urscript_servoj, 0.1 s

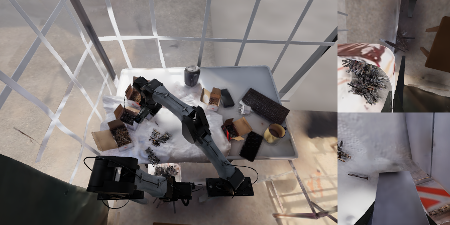R joints 43 149 143 -75 -2 -101, 384 120 60, 9 13 -99, 58 80 16, 44. L joints -95 95 32 -22 -11 -10, 10 19 -37, 18 -11 -98, -98 -10 -17, 3. Camera -105 26 906, 50 -1 -87, -3 -100 -1
servoj([0.7586, 2.5952, 2.4976, -1.3138, -0.0361, -1.7575]) # right
rq_move(134) # right
servoj([-1.6628, 1.6499, 0.5596, -0.3912, -0.1878, -0.1740]) # left
rq_move(248) # left

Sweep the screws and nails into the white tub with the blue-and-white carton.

servoj([0.7565, 2.5900, 2.4688, -1.2934, -0.0382, -1.7577]) # right
rq_move(138) # right
servoj([-1.6652, 1.6378, 0.5466, -0.3945, -0.1879, -0.1766]) # left
rq_move(255) # left
